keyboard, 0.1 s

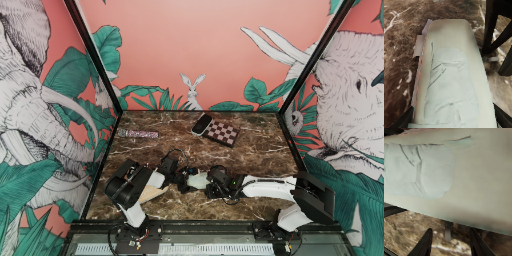R 105 870 292, -34 92 20, 93 31 17, 46. L 28 880 351, 82 57 9, 11 -1 -99, 80. Camera 894, 1 78 63, 100 -2 0

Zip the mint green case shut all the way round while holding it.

L> a1 f2 q1 j1 x40
